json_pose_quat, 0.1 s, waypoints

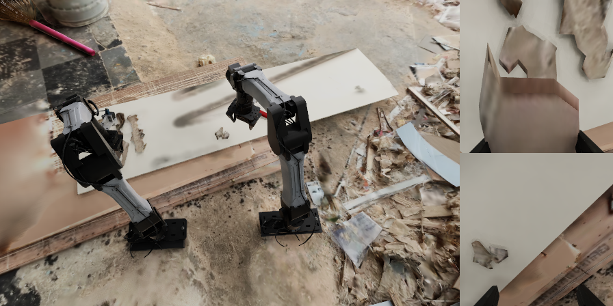R 365 -93 99, -3 2 -100, -55 -84 0, 71. L 293 407 81, -1 1 -100, -13 -99 0, 72. Camera -180 -20 891, 47 -2 -88, -6 -100 -1
{"right": {"position": [0.365, -0.093, 0.099], "rotation": [0.003, -0.958, 0.287, 0.016], "gripper": 0.071}, "left": {"position": [0.293, 0.407, 0.081], "rotation": [0.002, -0.998, 0.063, 0.003], "gripper": 0.072}}

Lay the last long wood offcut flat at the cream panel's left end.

{"right": {"position": [0.380, -0.061, 0.103], "rotation": [0.000, -0.959, 0.284, 0.006], "gripper": 0.072}, "left": {"position": [0.294, 0.436, 0.075], "rotation": [-0.002, -1.000, -0.004, 0.003], "gripper": 0.066}}
